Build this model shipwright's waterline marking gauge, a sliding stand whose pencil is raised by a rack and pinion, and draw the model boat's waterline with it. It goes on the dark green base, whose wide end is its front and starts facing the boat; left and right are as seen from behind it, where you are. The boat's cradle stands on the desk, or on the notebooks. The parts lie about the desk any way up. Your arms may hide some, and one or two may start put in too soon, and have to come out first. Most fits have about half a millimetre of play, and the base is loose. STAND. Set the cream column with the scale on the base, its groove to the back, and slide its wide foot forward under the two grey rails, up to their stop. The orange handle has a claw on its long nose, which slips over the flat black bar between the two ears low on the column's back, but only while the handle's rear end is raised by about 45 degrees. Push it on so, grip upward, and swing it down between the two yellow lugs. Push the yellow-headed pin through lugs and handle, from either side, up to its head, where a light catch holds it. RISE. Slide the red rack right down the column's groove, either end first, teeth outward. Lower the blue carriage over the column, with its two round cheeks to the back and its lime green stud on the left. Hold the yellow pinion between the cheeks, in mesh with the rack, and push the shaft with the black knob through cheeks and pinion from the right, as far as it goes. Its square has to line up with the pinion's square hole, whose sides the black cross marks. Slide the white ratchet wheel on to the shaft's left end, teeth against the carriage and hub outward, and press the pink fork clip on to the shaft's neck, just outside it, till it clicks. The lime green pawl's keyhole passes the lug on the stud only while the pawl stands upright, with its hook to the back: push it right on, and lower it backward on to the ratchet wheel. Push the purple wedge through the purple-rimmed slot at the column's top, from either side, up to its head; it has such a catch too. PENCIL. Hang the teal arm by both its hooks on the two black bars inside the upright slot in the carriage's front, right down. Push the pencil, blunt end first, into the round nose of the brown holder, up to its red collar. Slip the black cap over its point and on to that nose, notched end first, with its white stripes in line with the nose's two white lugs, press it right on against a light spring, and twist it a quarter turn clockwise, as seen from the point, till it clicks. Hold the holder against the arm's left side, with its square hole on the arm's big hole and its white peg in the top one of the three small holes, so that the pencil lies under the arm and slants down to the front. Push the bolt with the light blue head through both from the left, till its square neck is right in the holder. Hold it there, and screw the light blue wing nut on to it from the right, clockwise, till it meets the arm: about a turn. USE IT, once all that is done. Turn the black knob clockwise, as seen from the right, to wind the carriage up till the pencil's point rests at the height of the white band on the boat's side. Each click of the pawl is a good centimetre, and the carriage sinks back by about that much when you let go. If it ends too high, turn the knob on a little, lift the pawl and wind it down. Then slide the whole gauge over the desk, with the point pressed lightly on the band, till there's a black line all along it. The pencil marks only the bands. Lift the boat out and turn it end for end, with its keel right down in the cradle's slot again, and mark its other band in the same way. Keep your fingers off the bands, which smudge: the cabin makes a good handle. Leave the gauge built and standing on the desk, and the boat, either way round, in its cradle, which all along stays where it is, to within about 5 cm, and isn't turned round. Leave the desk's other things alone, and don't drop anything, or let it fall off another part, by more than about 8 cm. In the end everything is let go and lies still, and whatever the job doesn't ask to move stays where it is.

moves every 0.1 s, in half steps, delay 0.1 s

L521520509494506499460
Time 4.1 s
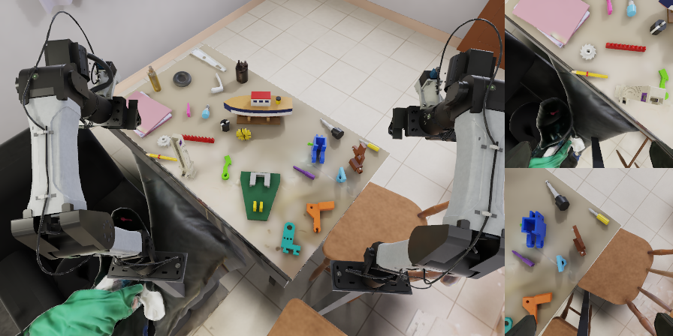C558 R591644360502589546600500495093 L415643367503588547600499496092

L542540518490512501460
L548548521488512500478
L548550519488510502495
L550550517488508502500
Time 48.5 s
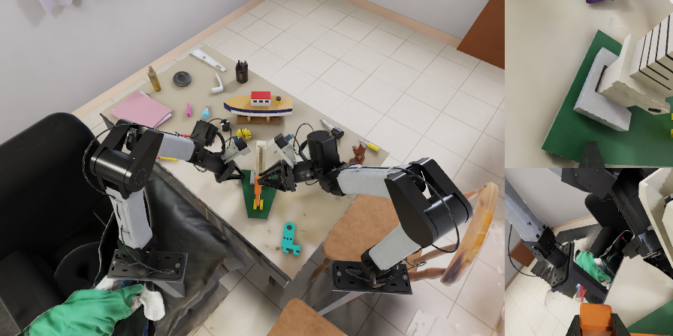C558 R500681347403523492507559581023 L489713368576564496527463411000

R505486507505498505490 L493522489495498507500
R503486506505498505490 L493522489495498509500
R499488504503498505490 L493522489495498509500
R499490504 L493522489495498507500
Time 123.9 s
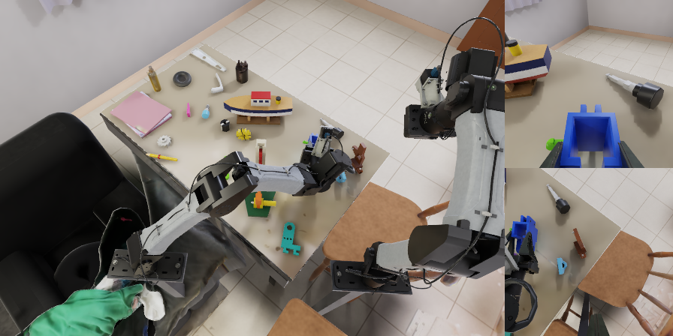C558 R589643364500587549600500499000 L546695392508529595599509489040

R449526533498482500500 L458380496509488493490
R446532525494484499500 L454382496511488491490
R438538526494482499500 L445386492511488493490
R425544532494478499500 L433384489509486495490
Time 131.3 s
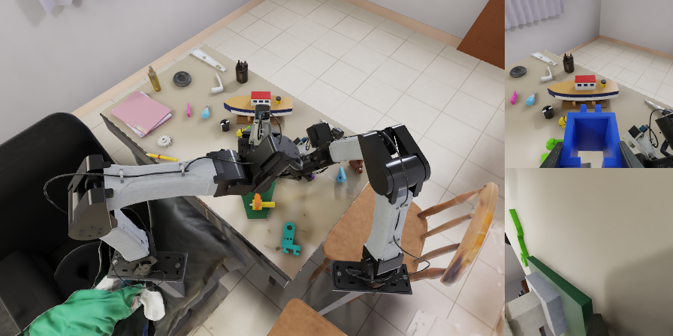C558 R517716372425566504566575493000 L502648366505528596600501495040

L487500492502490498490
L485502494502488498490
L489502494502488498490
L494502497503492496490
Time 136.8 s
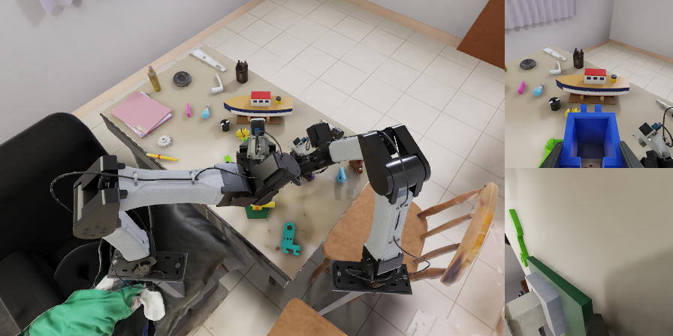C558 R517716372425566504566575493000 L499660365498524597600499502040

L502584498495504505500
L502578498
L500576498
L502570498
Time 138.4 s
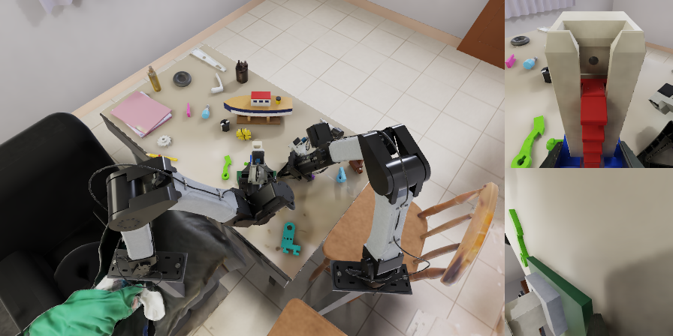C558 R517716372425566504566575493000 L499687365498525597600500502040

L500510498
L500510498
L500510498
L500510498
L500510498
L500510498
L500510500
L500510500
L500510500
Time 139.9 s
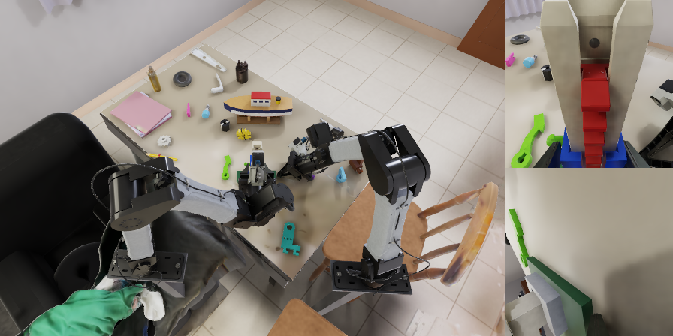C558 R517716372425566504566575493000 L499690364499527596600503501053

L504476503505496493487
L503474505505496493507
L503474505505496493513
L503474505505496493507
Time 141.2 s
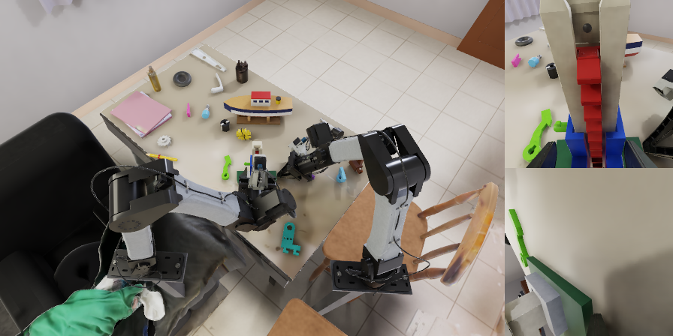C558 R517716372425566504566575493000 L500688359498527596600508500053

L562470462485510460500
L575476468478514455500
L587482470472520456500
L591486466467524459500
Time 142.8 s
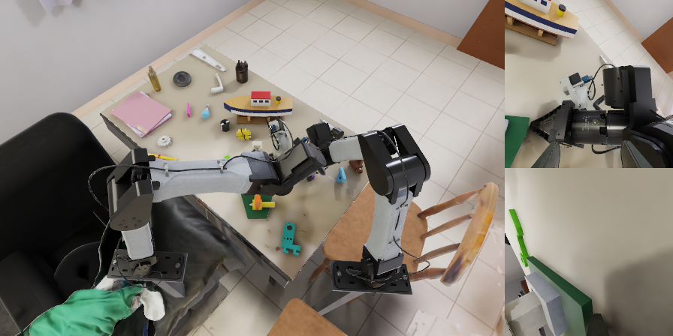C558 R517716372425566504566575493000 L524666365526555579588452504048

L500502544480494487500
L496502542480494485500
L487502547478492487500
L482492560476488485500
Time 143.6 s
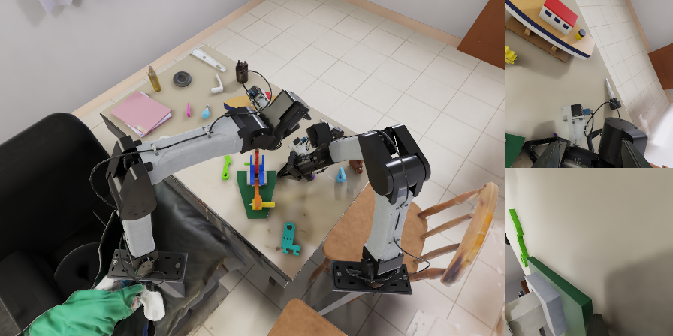C558 R517716372425566504566575493000 L515657382523564573577442526048

L482496542482492483500
L483496536482492483500
L475498537478492485500
L467488546478488481500
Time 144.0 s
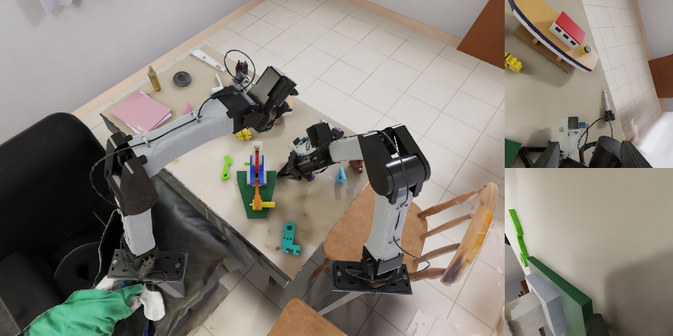C558 R517716372425566504566575493000 L508652390522567571570439537048

L478496539484492484500
L477498533482492481500
L470502530478490481500
L458492539479488479500
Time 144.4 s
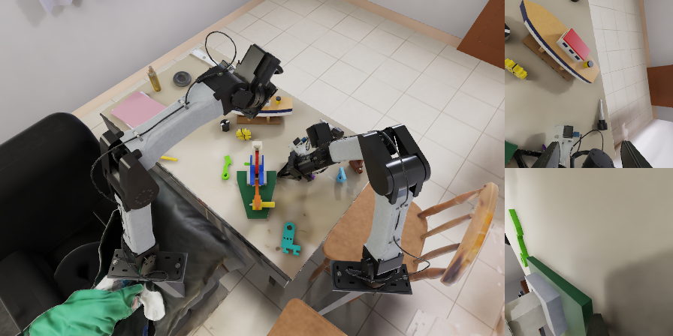C558 R517716372425566504566575493000 L500647396521570568561436547048

L453498546473484474500
L454512544469484474500
L474552539459488474500
L491584533455494476500
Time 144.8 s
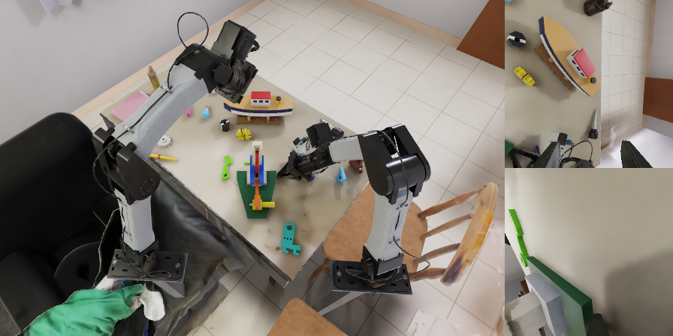C558 R517716372425566504566575493000 L488644404520575563548437561048

L513578520465500479500
L514584514462500481500
L513586510458500480500
L511574512464500483500
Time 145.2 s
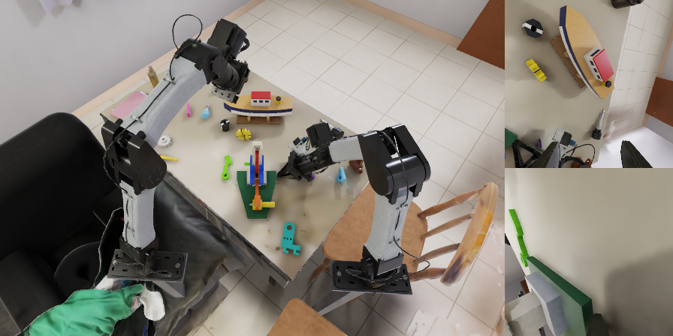C558 R517716372425566504566575493000 L486655407524584549541445573048

L506584513460496480500
L505586511457494478500
L501592510453490473500
L497596510451488473500
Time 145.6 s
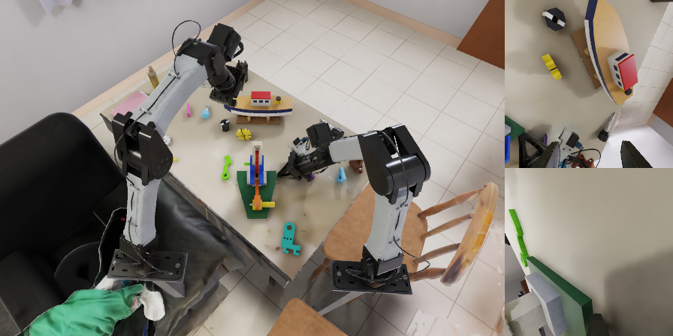C558 R517716372425566504566575493000 L484667410527590534533458584048

L497594506450488471500
L499586504450488469500
L500580502452486469500
L500574500452484467500
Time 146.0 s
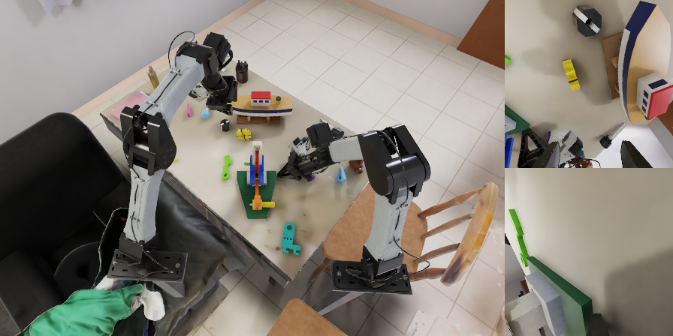C558 R517716372425566504566575493000 L480680411534593515522476595048

L506552497465488473500
L510548497469490476500
L513546496471490478500
L511550495470490480500
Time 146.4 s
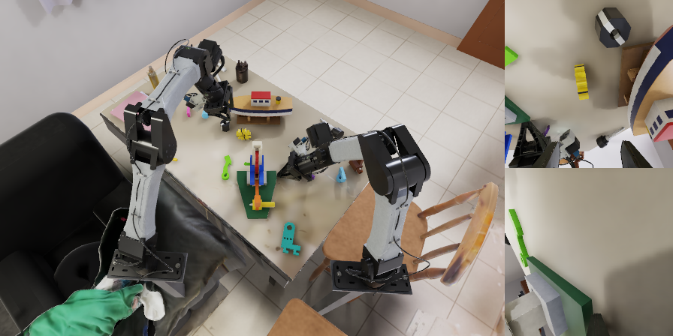C558 R517716372425566504566575493000 L479685412542591506514488598048

L513552496474492482500
L517544494482496485500
L521538493486498488500
L520542489485498490500
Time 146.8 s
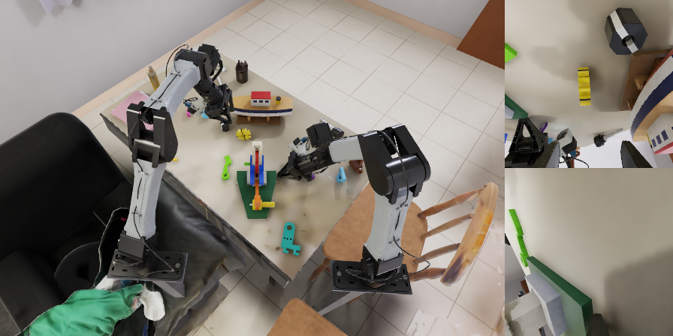C558 R517716372425566504566575493000 L479689413546589503510492599048

L518548484483500492500
L518550484481500491500
L520550487483500492500
L518548486483500492500
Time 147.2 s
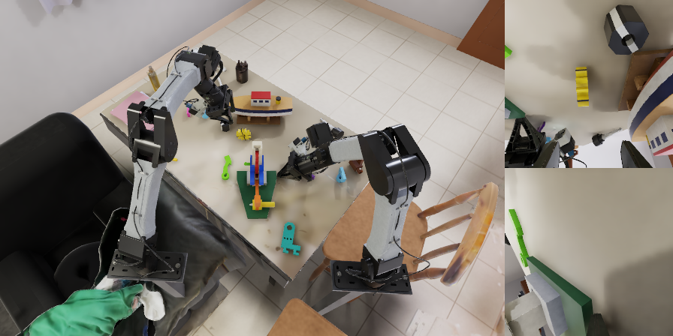C558 R517716372425566504566575493000 L480690413547588502509493599048

L516544484485500494500
L515542482485500494500
L515540482485500494500
L515534482485502494500
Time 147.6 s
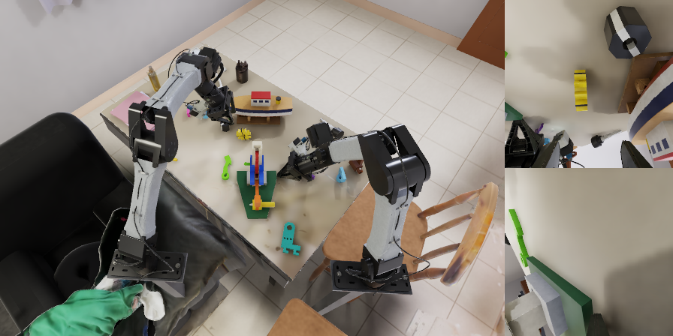C558 R517716372425566504566575493000 L480692413547588502508494599048

L514530484487502494500
L512528486489502494500
L510524489490500497500
L507512495
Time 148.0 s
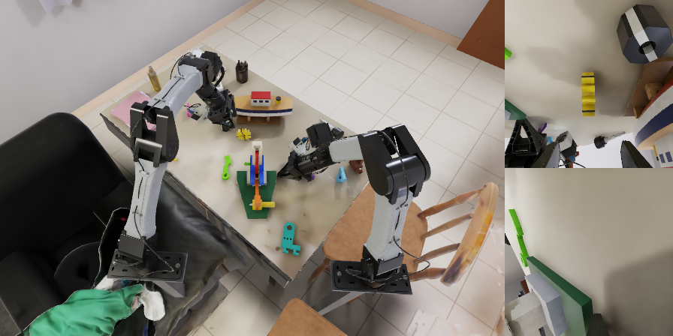C558 R517716372425566504566575493000 L481695411549587497509499600048

L502504498
hold
hold
hold
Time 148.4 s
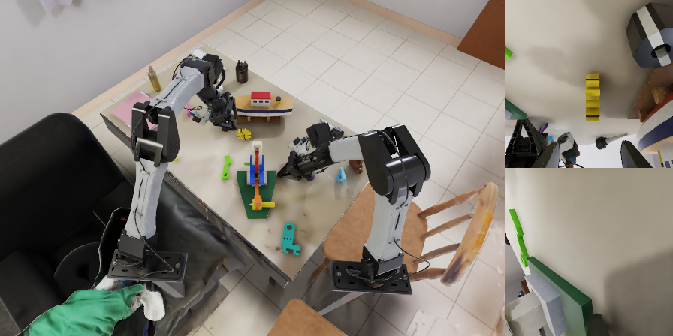C558 R517716372425566504566575493000 L482696411549587496508500600048

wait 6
L508512503
L516524502
L516526498
L517528494
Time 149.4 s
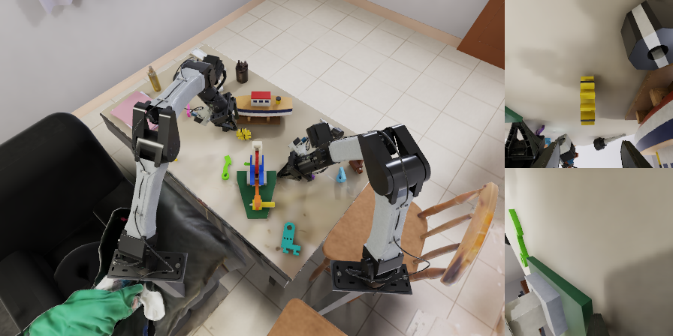C558 R517716372425566504566575493000 L483699411550587497508498600048

L515528496
L510530497
L506526497
L506526497
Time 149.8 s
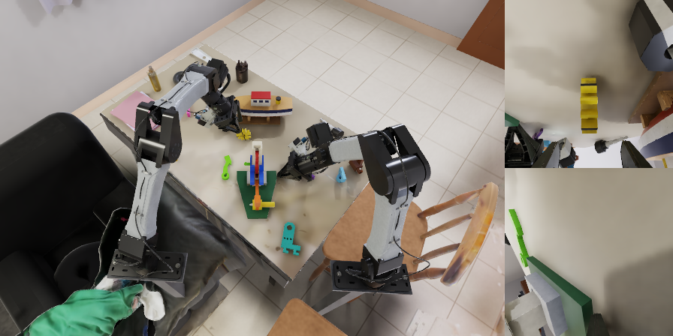C558 R517716372425566504566575493000 L486701411550586498508498600048

L506528497
L507532495
L506532497
L505530497
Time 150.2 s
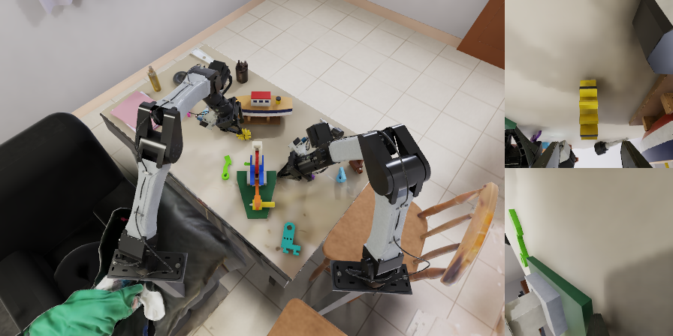C558 R517716372425566504566575493000 L487703411551586498508498600048

L503524496
L500520498
L500518498
L500518500
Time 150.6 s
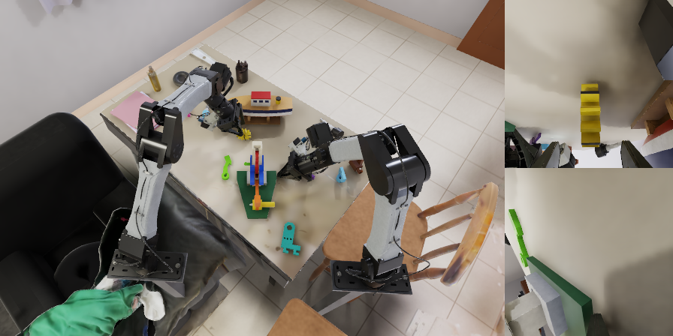C558 R517716372425566504566575493000 L487704411550586497508498600048

L498518498
L498514500
L498506500
hold
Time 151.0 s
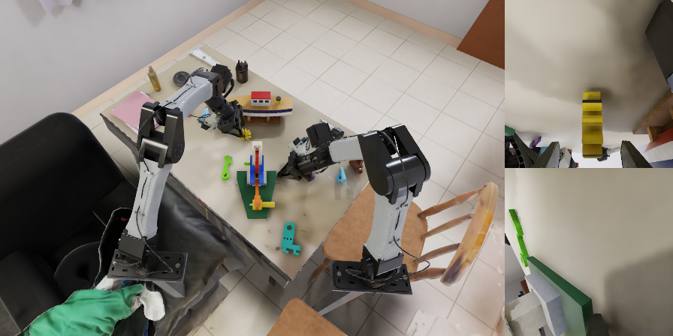C558 R517716372425566504566575493000 L487706411549587496508499600048

hold
L500498500500500500460
L500498500500500500460
L500498500500500500474
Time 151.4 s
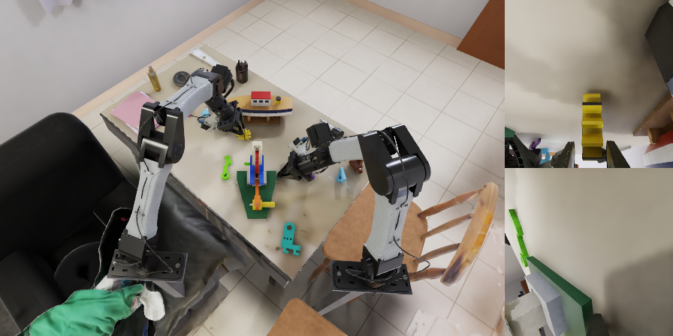C558 R517716372425566504566575493000 L487706411549587496508499600013

L500498500500500500487
L500498500500500500487
L500498500500500500487
L500498502
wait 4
L501498504
hold
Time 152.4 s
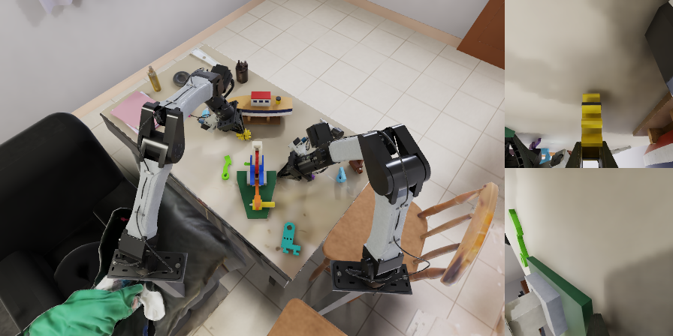C558 R517716372425566504566575493000 L487706411549587496508500600013

hold
L500468498
L501438494502502502490
L508406487509508505490
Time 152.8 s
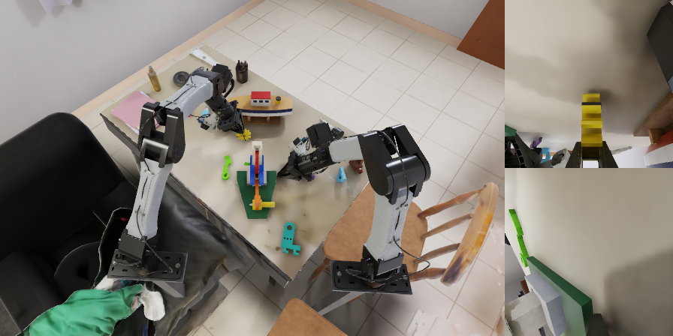C558 R517716372425566504566575493000 L487703409548588494508503600013

L515388480519512507490
L517378462529520512490
L513358447536526515490
L508332443544530516490
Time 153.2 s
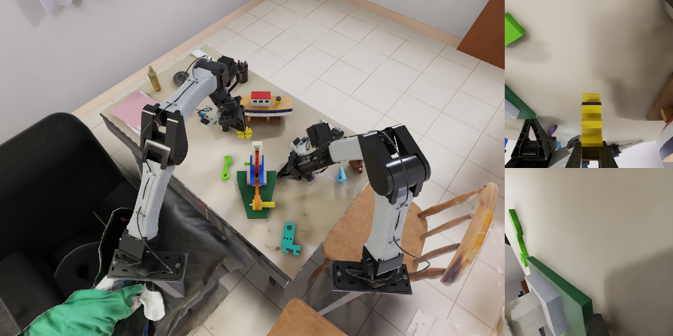C558 R517716372425566504566575493000 L490693402540592492516501599013

L501362466539522507490
L495372465539522509490
L485382449536522515490
L479372434540526520490
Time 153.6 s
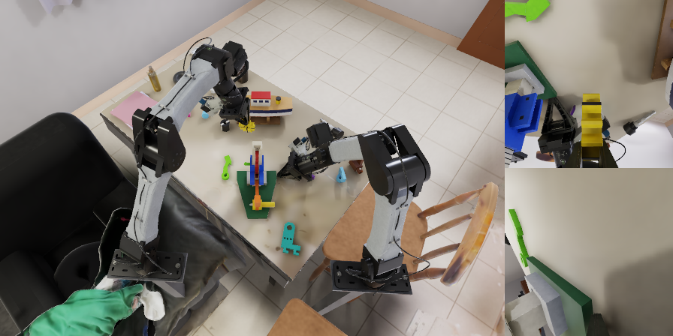C558 R517716372425566504566575493000 L491676394532595500528491596013

L489370434546530516490
L494380441548530517490
L506418454546528520490
L517456464543526524490
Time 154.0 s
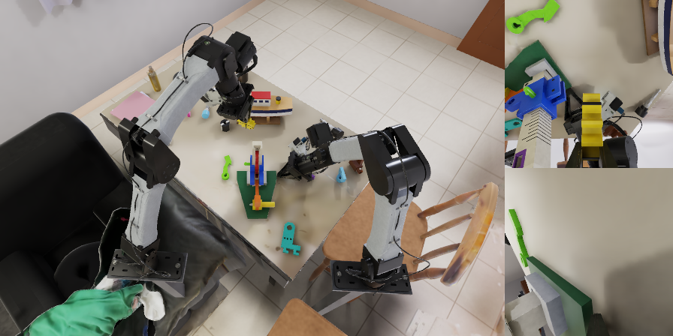C558 R517716372425566504566575493000 L493659383525595515544475586013

L528476474543526526490
L530482474543526526490
L528474472545524524490
L526466469547522523490
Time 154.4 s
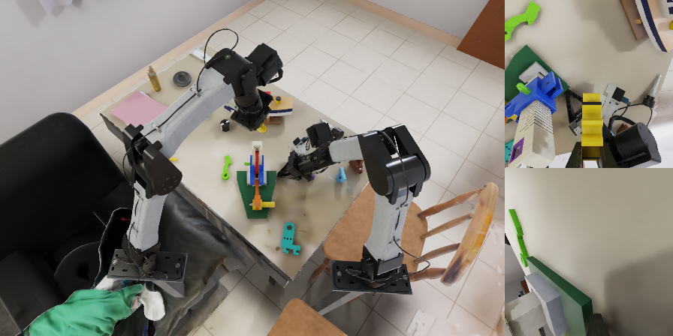C558 R517716372425566504566575493000 L503661378518594529560466573013

L527456467550522521490
L527454467552522519490
L525452463552520517490
L522450459552518515490
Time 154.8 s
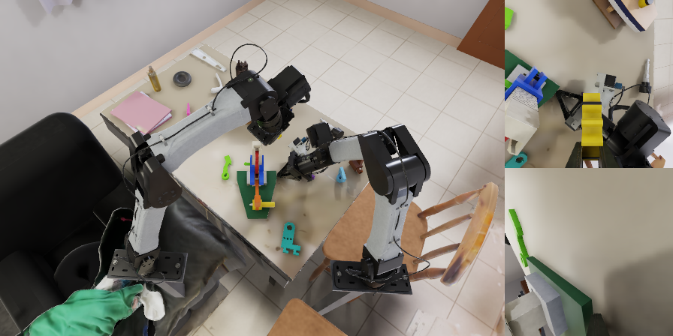C558 R517716372425566504566575493000 L514659371515587547572457555013

L521444452555516514490
L519440450555516512490
L500448470541510510490
L494448469541508510490
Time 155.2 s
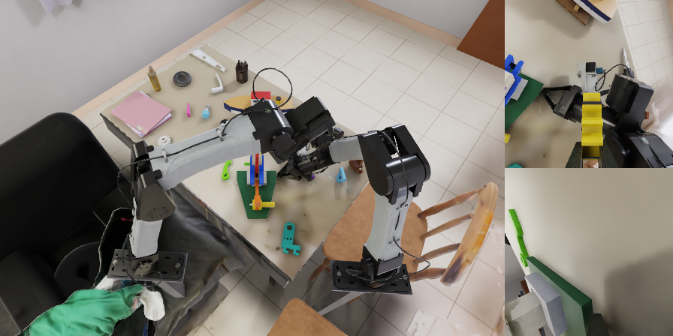C558 R517716372425566504566575493000 L523655360519575563580451535013

L497448461543508508490
L492452469535506507490
L479470465529510512490
L466486469526510518490
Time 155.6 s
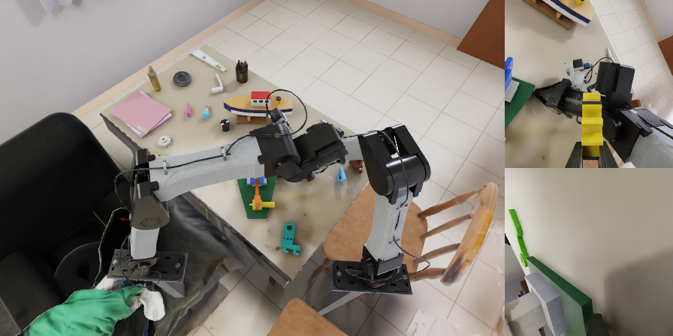C558 R517716372425566504566575493000 L526653353520566572584450523014

L449510473520512529490
L445526472515514534490
L448520485512510528490
L443522488508510527490
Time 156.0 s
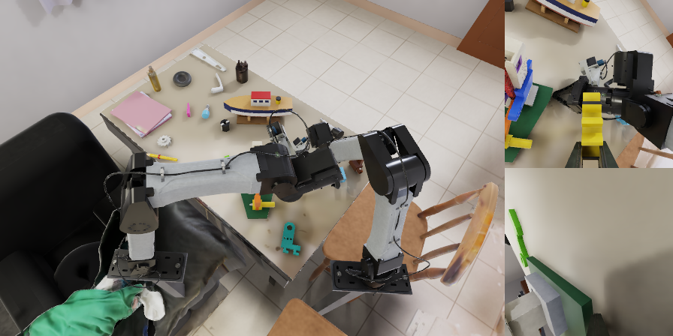C558 R517716372425566504566575493000 L520661348513566574592464515014

L438526483506512529490
L442520484506512527490
L440524484506512529490
L433530485504514531490
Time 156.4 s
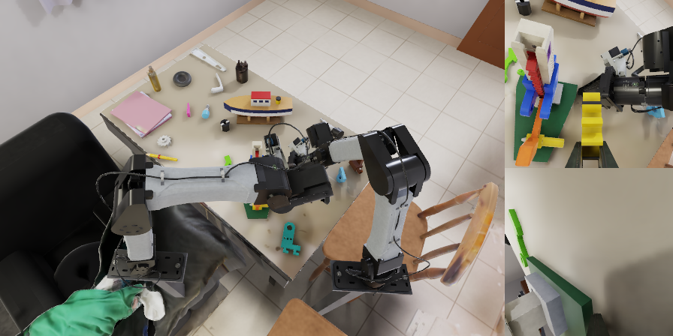C558 R517716372425566504566575493000 L514669345507568573597479510014

L435524487504512529490
L443522492505512525490
L450518493505510521490
L454516496506510517490
